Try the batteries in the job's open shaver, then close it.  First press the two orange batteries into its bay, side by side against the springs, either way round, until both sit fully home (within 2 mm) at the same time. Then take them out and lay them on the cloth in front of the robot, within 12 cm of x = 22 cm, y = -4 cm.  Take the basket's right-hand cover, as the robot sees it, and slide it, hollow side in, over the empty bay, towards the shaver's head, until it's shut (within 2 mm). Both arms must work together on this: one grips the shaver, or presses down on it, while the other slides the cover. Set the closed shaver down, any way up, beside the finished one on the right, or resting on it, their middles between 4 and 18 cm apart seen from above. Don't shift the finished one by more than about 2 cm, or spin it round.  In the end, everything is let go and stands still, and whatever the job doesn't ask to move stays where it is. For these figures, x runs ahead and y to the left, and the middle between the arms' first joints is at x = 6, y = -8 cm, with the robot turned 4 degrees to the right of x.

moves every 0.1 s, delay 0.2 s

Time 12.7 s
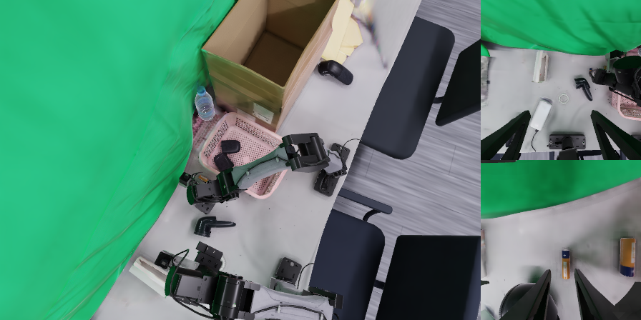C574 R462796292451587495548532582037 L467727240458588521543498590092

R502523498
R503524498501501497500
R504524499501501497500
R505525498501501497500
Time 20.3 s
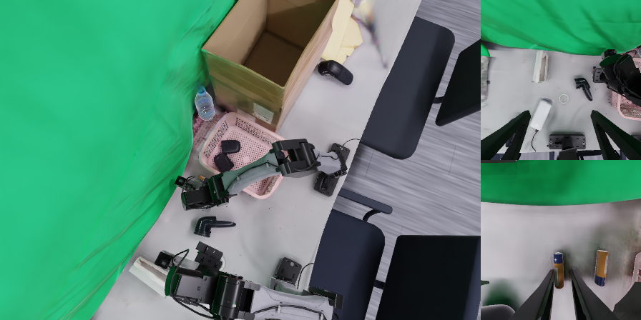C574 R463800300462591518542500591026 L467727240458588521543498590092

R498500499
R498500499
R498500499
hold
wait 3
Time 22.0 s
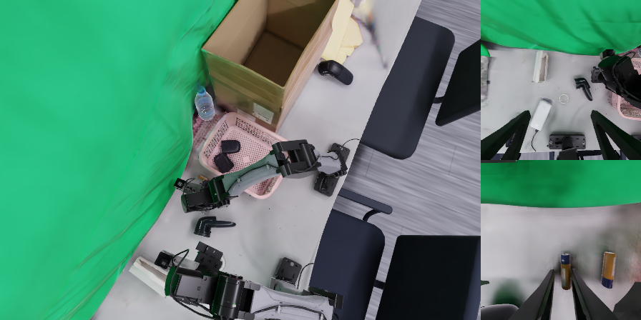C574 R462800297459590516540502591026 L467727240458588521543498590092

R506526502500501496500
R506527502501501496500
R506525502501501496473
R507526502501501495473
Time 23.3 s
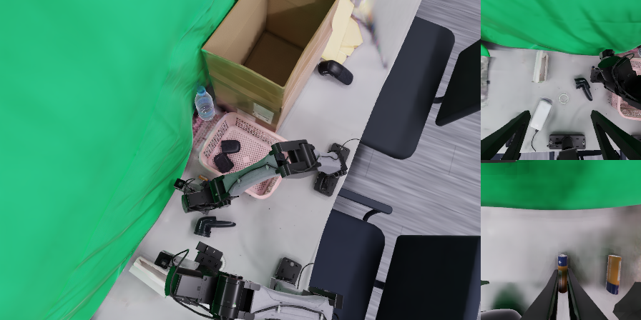C574 R461801297456589515541504591013 L467727240458588521543498590092

R505487499
R509472498
R513458498
R511458497
R518450497498494500490
R522445498496488500490
R521451499495488500490
R528455500495484498490
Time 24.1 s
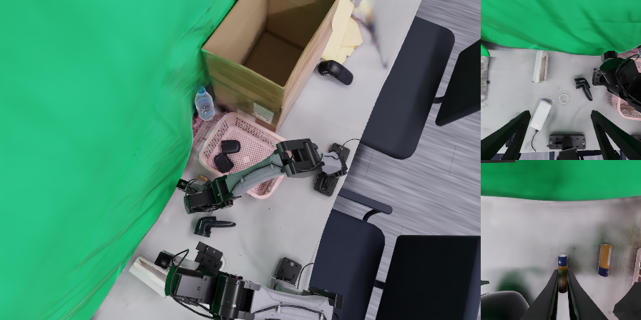C574 R465797296460590515539502592013 L467727240458588521543498590092

R534461499495480496490
R534469502496482495490
R535464503495481496490
R535461503494480496490
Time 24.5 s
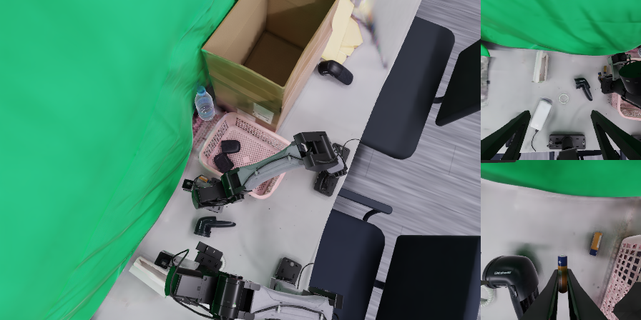C574 R474788294461592505525506597013 L467727240458588521543498590092

R532466503495482497490
R531466502495482497490 L500513508499498496500
R532469501495483497490 L501526516497497493500
R535470502495482496490 L500537521496495490500
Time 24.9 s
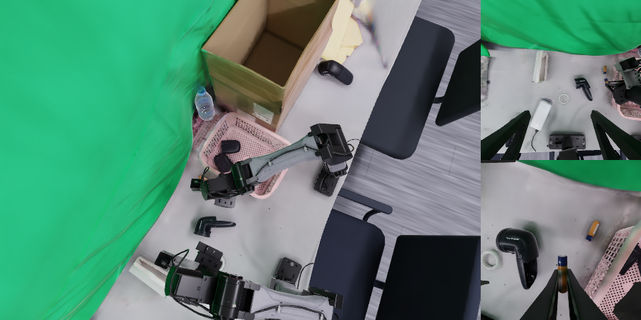C574 R482781295464593495510509599013 L467727240458588521542498591092

R530473503496486497490 L497531516496494492500
R530472502496485497490 L494531514496491493500
R532472502495484496490 L494532516495491493500
R536470502495483496490 L496538520495491491500
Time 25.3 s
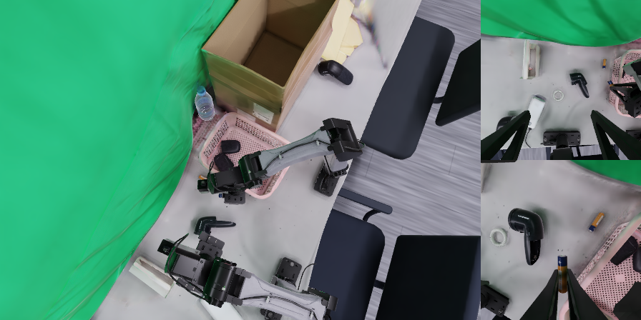C574 R489776295469594487497512599013 L469736246468593519542496591092

R531472503495486497490 L495531515495492492500
R533472502495485497490 L496532515495491493500
R535473502495484496490 L497532516495491493500
R538471502494483496490 L499539520495491491500
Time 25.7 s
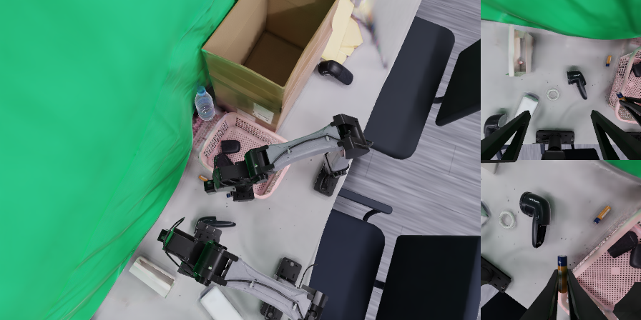C574 R496771295475595481485516598013 L469746253477596513537496593092

R533472501494486497490 L498533515495492492500
R524476501495490499490 L498533515495492492500
R516481501496494500490 L498534516494492492500
R511483501497496501490 L500540520494492490500
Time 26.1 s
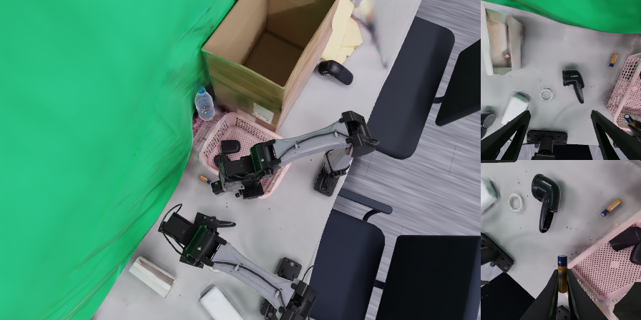C574 R503768295482595476473519594013 L469756259485599509532496595092

R509483501497497501490 L501534515494493491500
R508483501497498502490 L502533513494493492500
R507483501497498502490 L502530511495494493500
R505484501497498502490 L503531511495494493500
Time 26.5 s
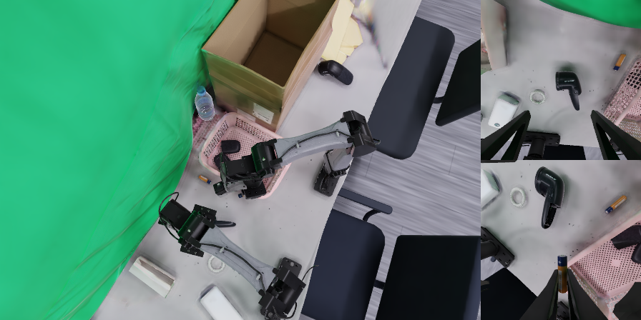C574 R505767295484595475471520594013 L468766265494600504527498596092

R503488501498499502490 L504530510495495493500
R500493500 L505523506496496494500
R498495499 L505520503497497495500
R497496499 L506518500498498496500
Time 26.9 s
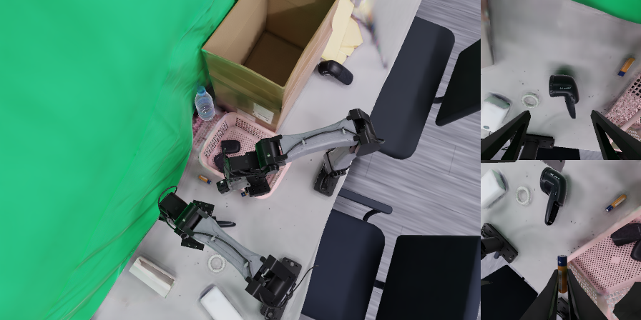C574 R507764295484595472469522593013 L467774269499600501523500597092

R497497499 L506519499498498496500
R498499500 L506518498497499496500
L506517499498499497500
L506517499498499497500
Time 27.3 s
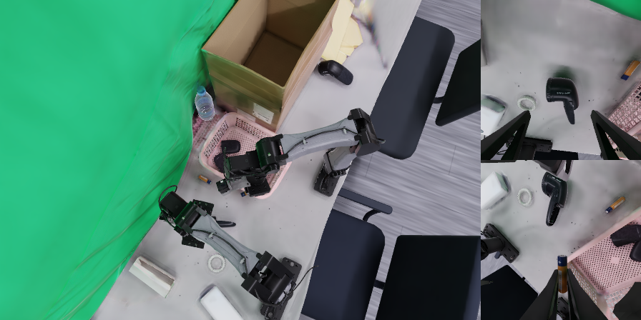C574 R507763295483594472469522593013 L467777270499600500522500598092

L507517499498499497500
L506514499498499497500
L506511499498499497500
L507509499497499496500
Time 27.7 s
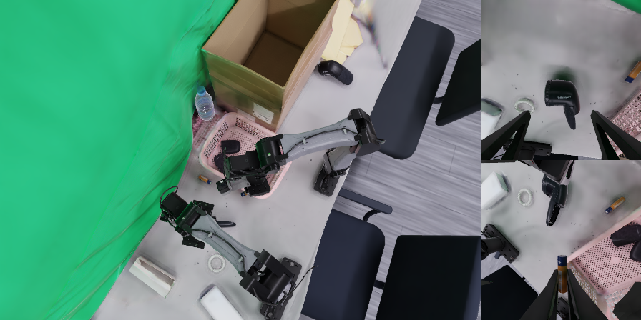C574 R507763295483594472469522593013 L467780270499600501521500598092

L507509498497500496500
L508509498497500496500
L507507498497500496500
L507506498498500497500
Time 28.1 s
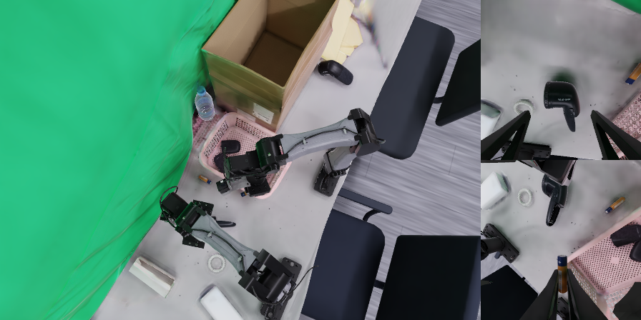C574 R507763295483594472469522593013 L467781270499600501521500598092

L506505497498499497500
L505502497
L503500498
L503500498
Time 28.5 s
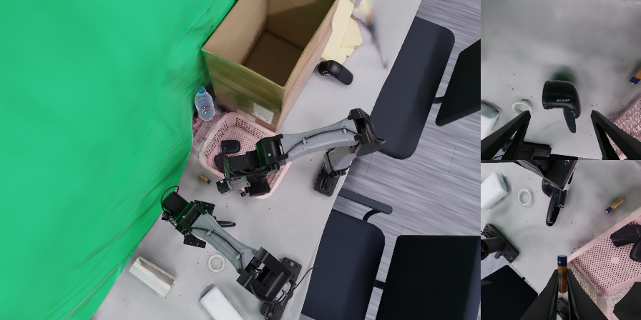C574 R507763295483594472469522593013 L468783270501600499521501598092

L503500498
L503500499
L502500499
hold
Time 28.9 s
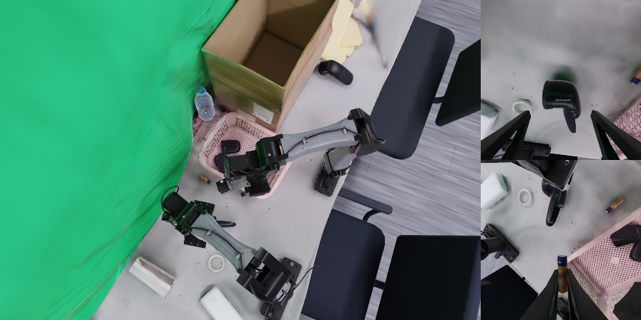C574 R507763295483594472469522593013 L468783270501600499520501598092

hold
hold
hold
hold
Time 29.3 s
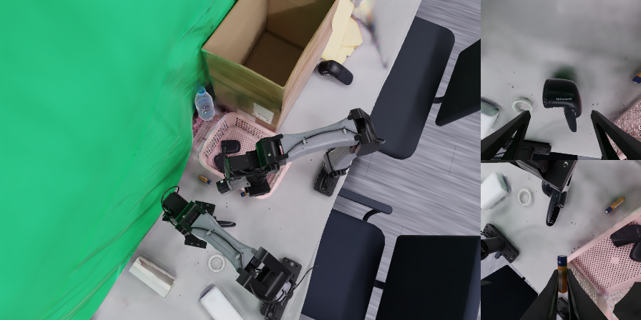C574 R507763295483594472469522593013 L469783270502600498520501598092

L501505502500502500500
L502512503500503500500
L503519504500503500500
L501523505501503501500
L496523506502503503500
L493520507503502504500
L491517508504502504500
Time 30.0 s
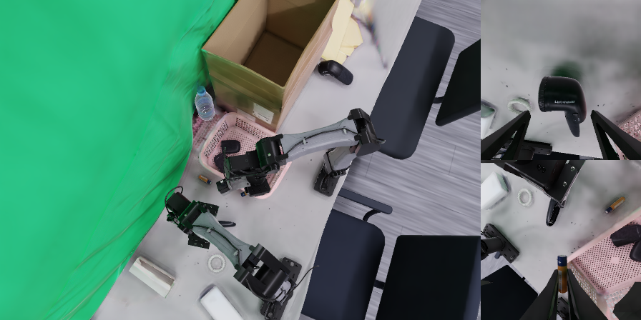C574 R507763295483594472469522593013 L472788269506600495522503597092

L491511508504502504500
L492510507503502504500
L493509506503502504500
L493511505503502504500
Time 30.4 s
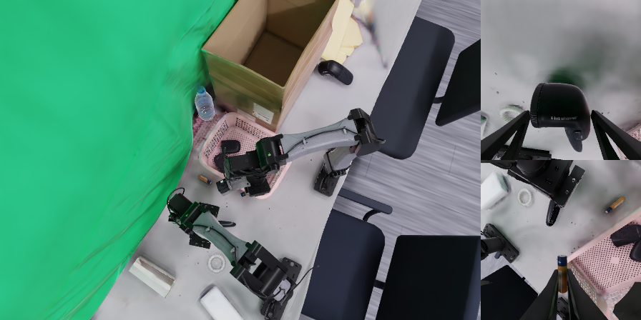C574 R507763295483594472469522593013 L471793269505600496522503597092

L494511505502502503500
L493511505502501503500
L493509505502501503500
L494506505502502503500
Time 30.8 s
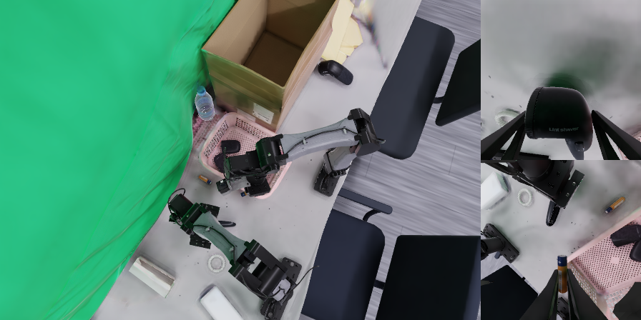C574 R507763295483594472469522593013 L471796269505600496522503597092

L494504505502502503500
L494502505502501503500
L494502504502501503500
L494502504502501503500
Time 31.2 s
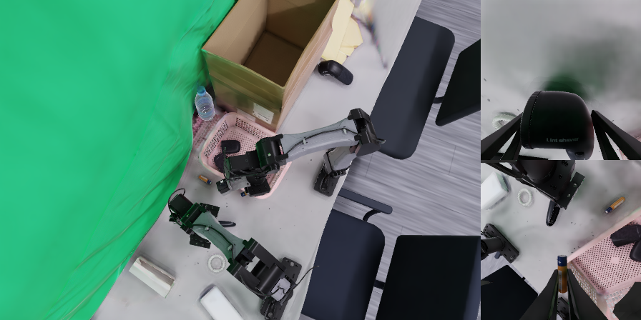C574 R507763295483594472469522593013 L471797270505600496522503597092

L494502504502501503500
L495502503502501503500
L497501502
hold
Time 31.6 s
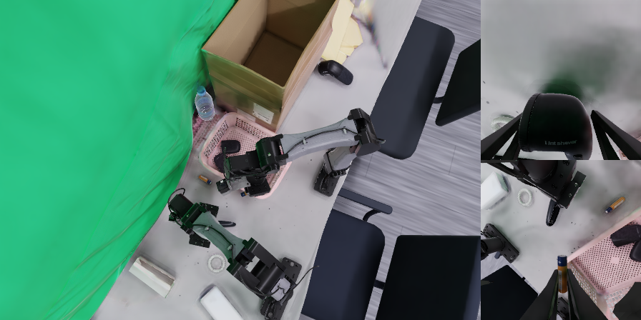C574 R507763295483594472469522593013 L470798270503600498522502597092

L498499501
hold
hold
hold
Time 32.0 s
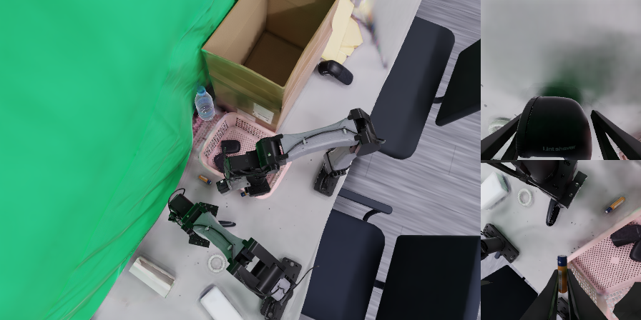C574 R507763295483594472469522593013 L470798271502600498523501597092

hold
hold
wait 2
L501499500500500500460
L501499500500500500460
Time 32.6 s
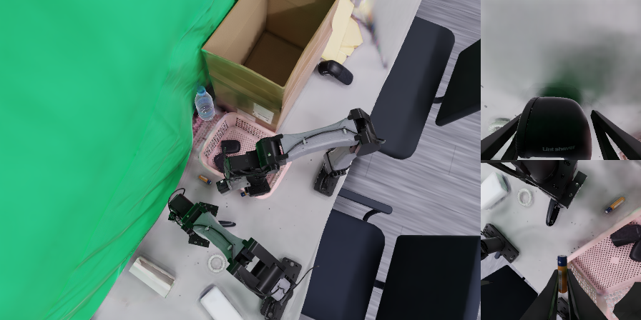C574 R507763295483594472469522593013 L470798271502600499523501597092

L501499499500500500460
L500499499500500500460
L500499499500500500460
hold
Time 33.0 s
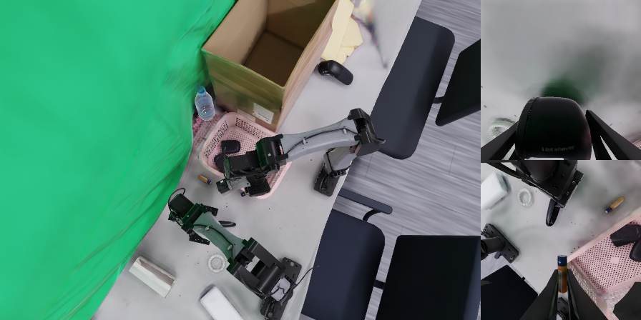C574 R507763295483594472469522593013 L470798271502600499523501597076

hold
L500486500
L501473500
L502462500501500500490
L501453501503500501490
L500458503511498503490
L501469502517496504490
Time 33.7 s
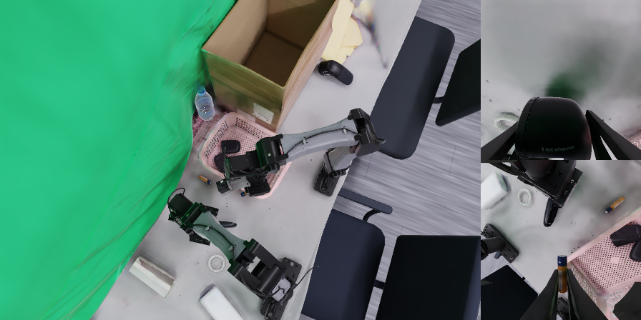C574 R507763295483594472469522593013 L470795271503600498523501597076

L503479502523495503490
L501486503526494503490
L495487509529494505490
L491484515531495507490
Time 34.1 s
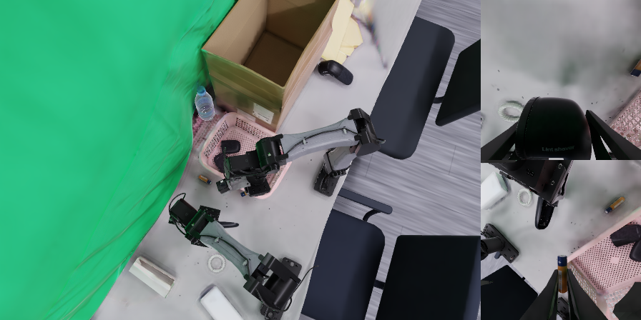C574 R507763295483594472469522593013 L473787269501599510521490597076

R489496490 L489483518530496508490
R479492481 L488481518529497508490
R471489475 L488481518527497508490
R471496471 L488480517527497508490
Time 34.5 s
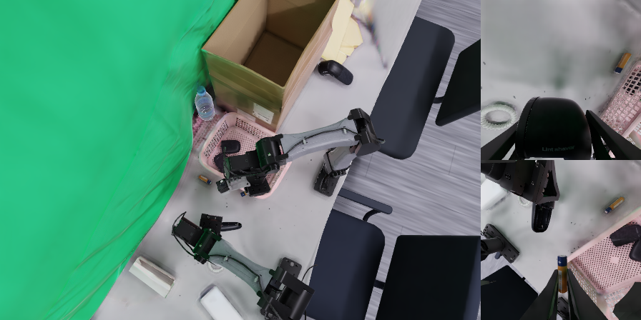C574 R506762295482594472470522593013 L475787268498595532514469594076

R476502474 L488479516526496509490
R481506478501500497490 L488478516525496508490
R488512484501500497490 L488477516525496508490
R493516488 L487477516525496508490
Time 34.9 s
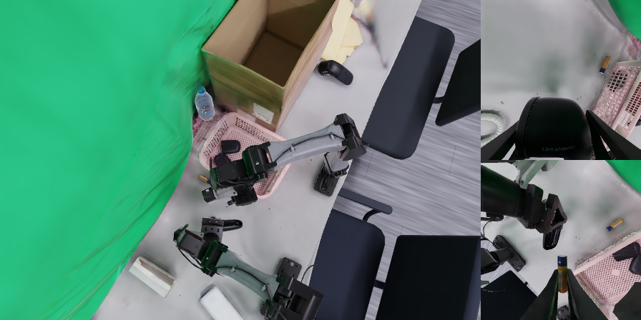C574 R496758287480594471469522592013 L476787269494587548512453587076

R496518491 L487477514523496508490
R496519491 L487476514521497508490
R496518492 L486474514525496509490
R496517493 L487473513529495510490
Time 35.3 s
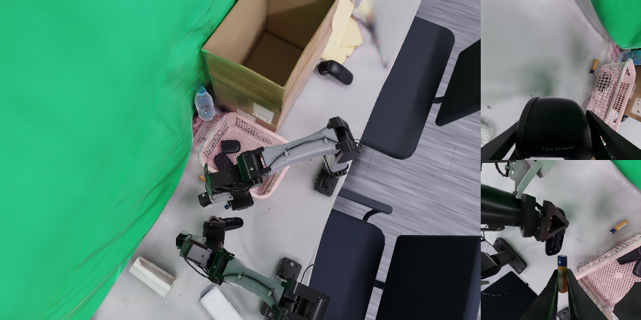C574 R494760285482594471470522593013 L476787270490579560510440580076

R497516494 L488472512532495510490
R497515494 L487468514534495511490
R497515494 L485463515535496513490
R497515494 L485460515536496514490
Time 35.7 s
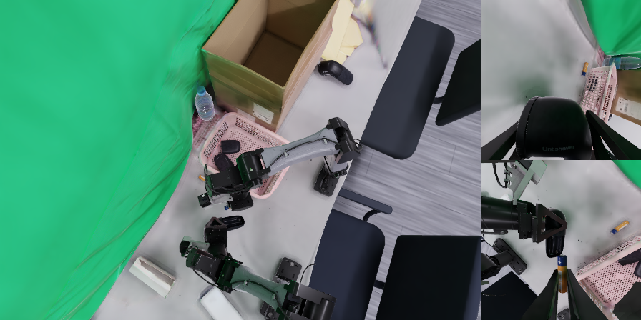C574 R494761284482594471470522593013 L477788270484567573505427568076

R497513495 L485457514536496515490
R498508497 L485456513536496516490
R498502498 L485459511528498514490
L485458509521500515490
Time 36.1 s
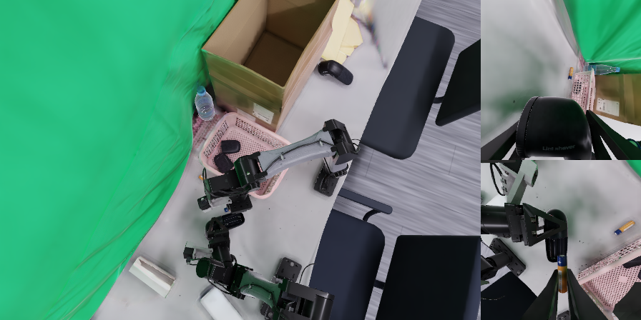C574 R494764283483594472469522593013 L478787272475545586502412547076

L486458507515501515490
L489465505511502513490
L493474503508502509490
L494479503506502508490
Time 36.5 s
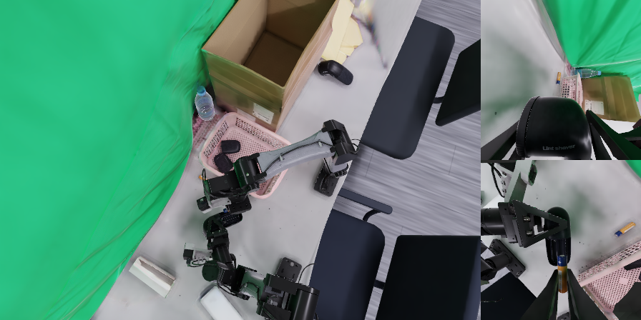C574 R493765283483594472469522593013 L476783273471531590506406534076

L495483502505502507490
L495486502504501506490
L495490502502501505490
L496494501501500503490
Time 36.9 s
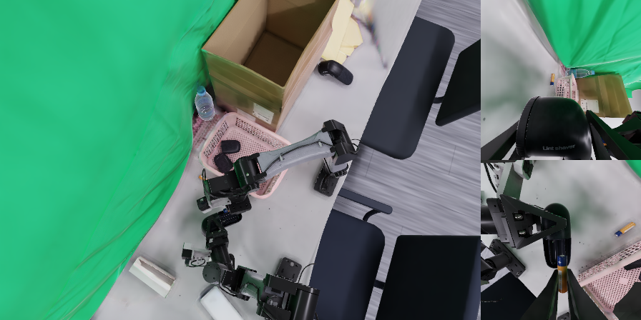C574 R493765283483594472469522593013 L475779274471525592510405529076

L497497501
L497498501
L497498501
L497499500
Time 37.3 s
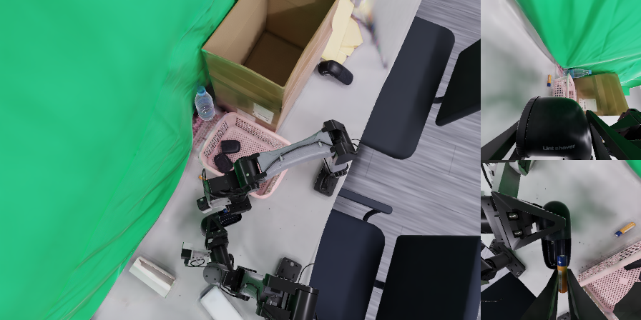C574 R493765283483594472469522593013 L475778274471523593513405527076

hold
hold
L500502500
L500502500
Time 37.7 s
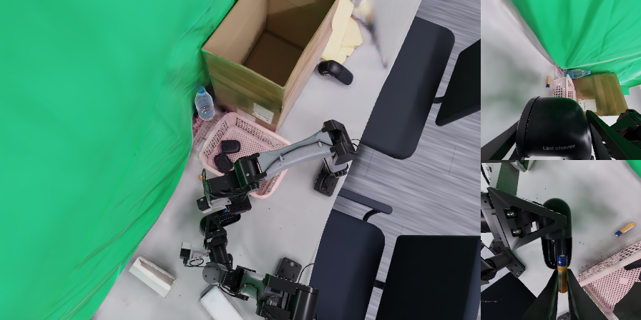C574 R493765283483594472469522593013 L474777274471522593514405527076

L500502499
L500502499
L500502500
L500502500
L500502499
L500502499
L500502499
R500505498500498500490
R500512495500497500490
R499516494500497500490
R498519494500497500490
R495518495
